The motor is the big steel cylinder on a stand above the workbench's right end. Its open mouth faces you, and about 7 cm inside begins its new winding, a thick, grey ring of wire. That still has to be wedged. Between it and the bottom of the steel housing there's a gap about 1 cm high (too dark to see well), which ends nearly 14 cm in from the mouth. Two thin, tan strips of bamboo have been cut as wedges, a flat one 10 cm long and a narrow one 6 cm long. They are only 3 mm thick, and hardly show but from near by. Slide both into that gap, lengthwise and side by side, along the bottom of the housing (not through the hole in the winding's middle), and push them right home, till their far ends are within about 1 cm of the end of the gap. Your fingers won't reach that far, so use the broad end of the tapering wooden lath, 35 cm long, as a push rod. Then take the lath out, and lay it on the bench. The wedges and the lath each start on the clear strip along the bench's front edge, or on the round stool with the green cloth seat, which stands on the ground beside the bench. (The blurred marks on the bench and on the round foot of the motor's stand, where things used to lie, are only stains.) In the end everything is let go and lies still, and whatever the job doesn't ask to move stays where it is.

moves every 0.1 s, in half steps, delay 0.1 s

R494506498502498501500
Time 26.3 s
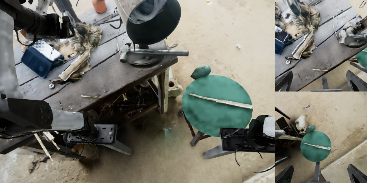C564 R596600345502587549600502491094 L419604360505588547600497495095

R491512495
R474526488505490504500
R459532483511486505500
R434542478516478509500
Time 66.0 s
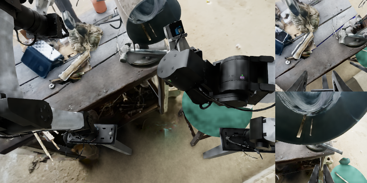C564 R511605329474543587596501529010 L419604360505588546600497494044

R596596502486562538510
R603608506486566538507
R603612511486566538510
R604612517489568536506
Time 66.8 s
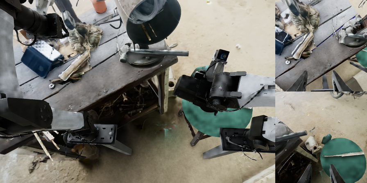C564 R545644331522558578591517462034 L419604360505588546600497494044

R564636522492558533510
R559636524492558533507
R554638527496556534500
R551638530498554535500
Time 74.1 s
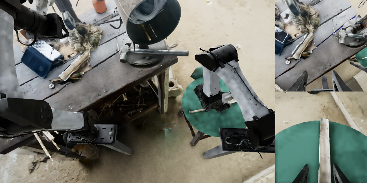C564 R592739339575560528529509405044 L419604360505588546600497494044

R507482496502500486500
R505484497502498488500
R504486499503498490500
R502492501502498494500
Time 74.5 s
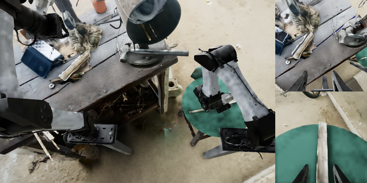C564 R593738338578556528529508405044 L419604360505588546600497494044

R502496499
hold
hold
hold
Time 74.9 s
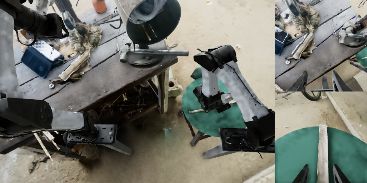C564 R593737339579554529530508405044 L419604360505588546600497494044

hold
R501506496498502499500
R501512496498504499500
R499524496500508500494
R499532498500510500494
R499530498500508500500
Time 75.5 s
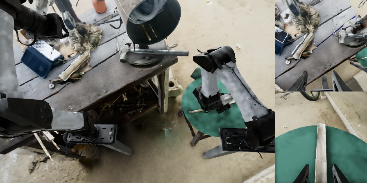C564 R593739338580554527528508404040 L419604360505588546600497494044

R499524496
R501512496
R498506499
hold
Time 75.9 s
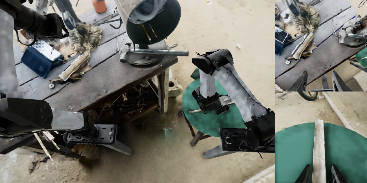C564 R593743337581554525525507404039 L419604360505588546600497494044

R497502503
R497502503501500502462
R498502506501500502462
R497502503501500502480
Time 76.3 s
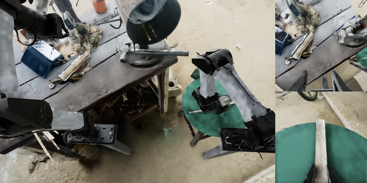C564 R593742337581553525525507403021 L419604360505588546600497494044

R496502505501500502480
R497502503501500502480
R497502503
R499502504
R499502504
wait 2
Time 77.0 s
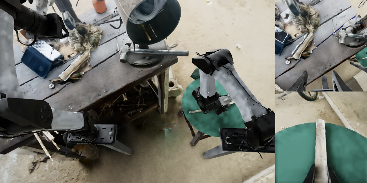C564 R593743337581553525525508404021 L419604360505588546600497494044

hold
R498492501
R498484501
R498458501
R496432505498498501490
R483404509496490499490
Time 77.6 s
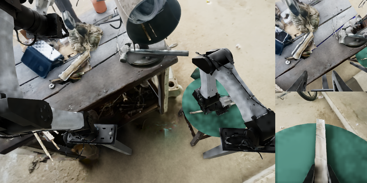C564 R594740336580554525525507403021 L419604360505588546600497494044

R474392511491482495490
R459376498485472493490
R455364484481464494490
R448354472481460494490
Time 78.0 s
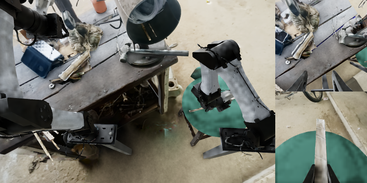C564 R589723337577554532535506406021 L419604360505588546600497494044

R448352465482458497490
R443356460482458499490
R445358454482458499490
R449360447480458498490
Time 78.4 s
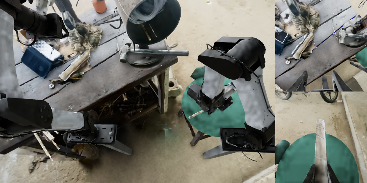C564 R578698333566557548557504418021 L419604360505588546600497494044

R453362442478458496490
R460362433477456493490
R468364427476456489490
R472364427477456487490
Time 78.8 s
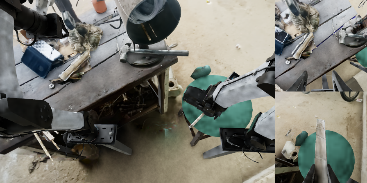C564 R565675327546562563576509436021 L419604360505588546600497494044

R468360432479456487490
R468358434483454488490
R471358437485454489490
R471358439486452490490
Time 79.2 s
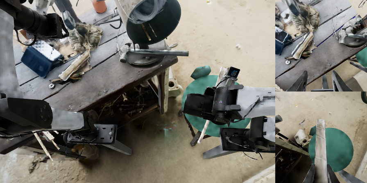C564 R553653318524567570591510459021 L419604360505588546600497494044

R469358443490450493490
R466358446492448493490
R463360449493444496490
R460360454495442496490
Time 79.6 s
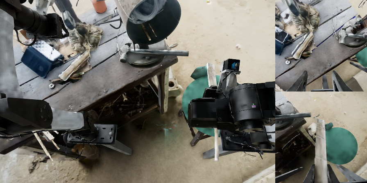C564 R542630309500570572598513487021 L419604360505588546600497494044

R455360457498438499490
R453366463501436502490
R449374468504436501490
R453392477506440500490
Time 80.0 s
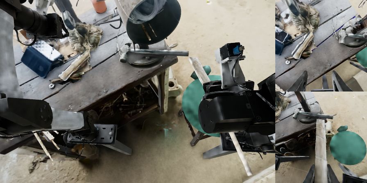C564 R533607303474569567597520517021 L419604360505588546600497494044

R453406484508444500490
R461426492512454502490
R463436499513462506490
R466452521512474508490
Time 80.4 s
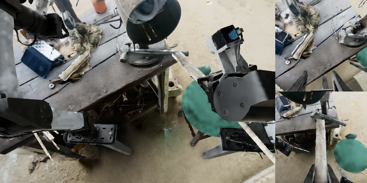C564 R527594301458567561589517542021 L419604360505588546600497494044

R468460536510482509490
R472466537507488512490
R473472527504488514490
R478476512502488513490
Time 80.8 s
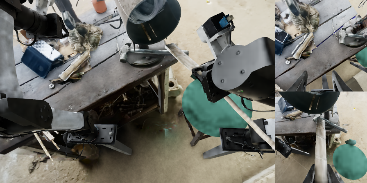C564 R524591307455565561587514548021 L419604360505588546600497494044

R482480503500492513490
R486480498500494513490
R490480497500496513490
R492480500500498513490
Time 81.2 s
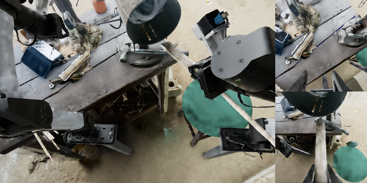C564 R522591308453565560585514551021 L419604360505588546600497494044

R494480500500498513490
R496482499498498512490
R498486499499500510490
R500492500
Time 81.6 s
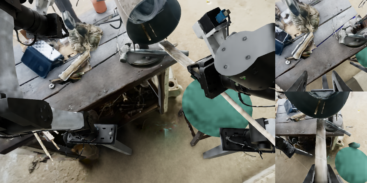C564 R521589307450563559584517552021 L419604360505588546600497494044

R498496501
hold
hold
hold
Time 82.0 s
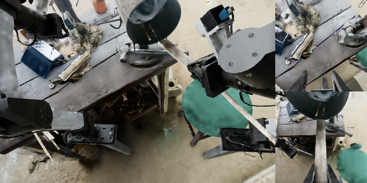C564 R521588307449562559583519552021 L419604360505588546600497494044

R497502503501502496490
R494502506504502495490
R486502512507506492490
R482500519512510489490
R479498527517512486490
R481496530519514487490
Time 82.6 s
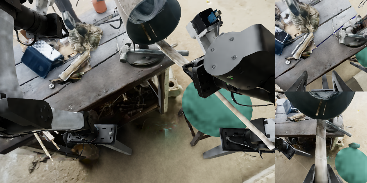C564 R518590309453564561585514551021 L419604360505588546600497494044

R487490528517512491490
R493486523516512495490
R493488523516510496490
R494488521516510496490
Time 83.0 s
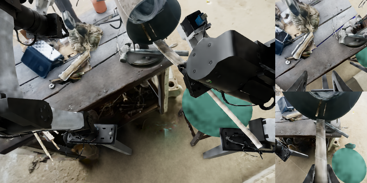C564 R516591310457565563586508550021 L419604360505588546600497494044

R494490521513510498490
R496490522513510498490
R494496521514510496490
R494500521514510496490
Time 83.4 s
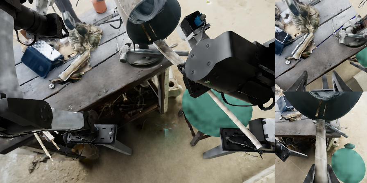C564 R516591310458565563586507550021 L419604360505588546600497494044

R494506521512510493490
R494510521513510491490
R494510521513510491490
R496508522512510493490
R492508527513512491490
R488508532513514491490
R484508539513516491490
R482504547513518491490
R477506554513520491490
R473506561513524491490
R469508566513526491490
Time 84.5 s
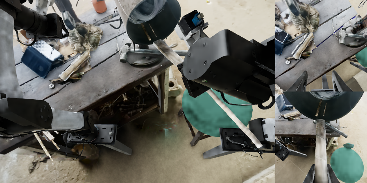C564 R516591310459566563586506550021 L419604360505588546600497494044

R463510572515528492490
R459510580518530495490
R454502589523532501490
R450492596525534506490
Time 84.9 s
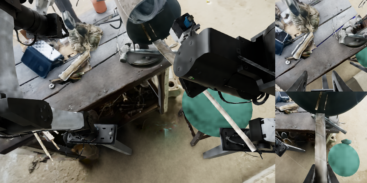C564 R516594310465573559586501551020 L419604360505588546600497494044

R446482603530536511490
R442472610533538514490
R437468619536540519490
R434464622539542522490
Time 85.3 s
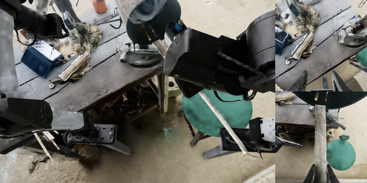C564 R516597310471579554586496551020 L419604360505588546600497494044

R430460627544542526490
R430452627547542531490
R432444626550540536490
R434424622554540543490
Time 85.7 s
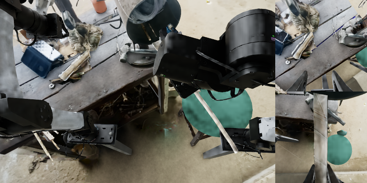C564 R515602310480584550586490550020 L419604360505588546600497494044

R435410616558538551490
R444398602560534556490
R452394588559530560490
R467394567559524562490
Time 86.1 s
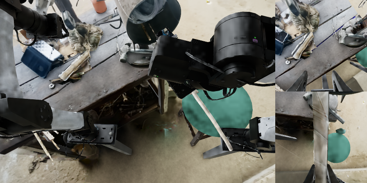C564 R515604311482585549586489550020 L419604360505588546600497494044

R484392545557518561490
R496386532555514561490
R510388522548512556490
R516438501522508538490
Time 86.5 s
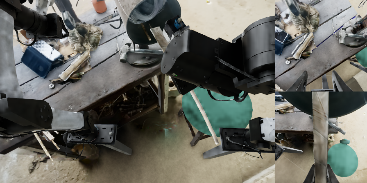C564 R514594313465570563588501547020 L419604360505588546600497494044

R504478493505504525490
R487498494491506529490
R480504492483506537490
R479502487479504542490
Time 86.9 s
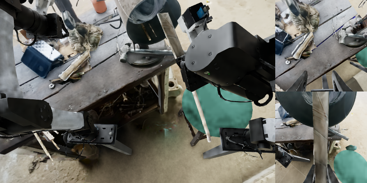C564 R515590313456561566588514546020 L419604360505588546600497494044

R479496487476504545490
R480494490480502538490
R481496492483502528490
R485498493488500517490
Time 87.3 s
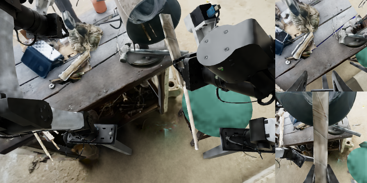C564 R513590311446558561584534542020 L419604360505588546600497494044

R491500495493500510490
R495502496496500505490
R499504498
hold
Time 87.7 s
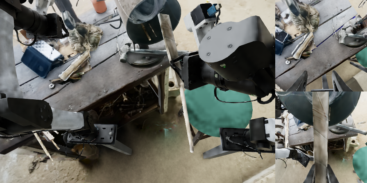C564 R511589311443557559582540541020 L419604360505588546600497494044

hold
hold
hold
hold
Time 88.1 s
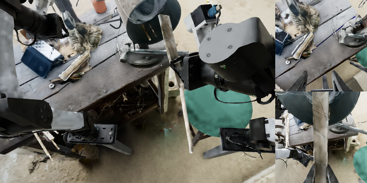C564 R511589311442557559582541541020 L419604360505588546600497494044

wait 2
R494498506502500501505
R488496513504498501500
R473490527508498500500
R461488540511496499500
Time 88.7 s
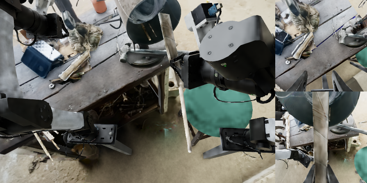C564 R511589312442556559581542540020 L419604360505588546600497494044

R457478539513492498500
R461462532515490500500
R476444518515490505500
R489438509515490507500
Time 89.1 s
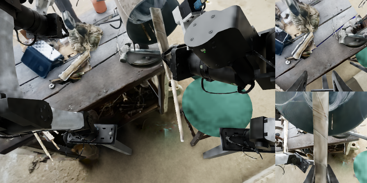C564 R506588317442555561582539543020 L419604360505588546600497494044

R503448503515492505500
R511458499516492503500
R520462496516494501500
R525458495516494503500
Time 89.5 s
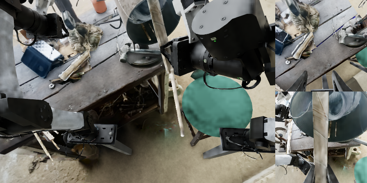C564 R506583318439550562579538548020 L419604360505588546600497494044

R524462497516494503500
R525456499518496503500
R525450499519496506500
R527444500520496508500
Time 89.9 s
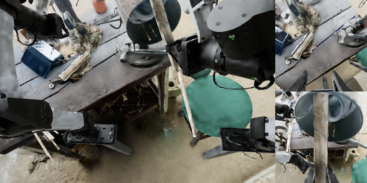C564 R510581317438549562578535551020 L419604360505588546600497494044

R526440504522496509500
R527436506522496511500
R525432508523498513500
R524428509523498515500
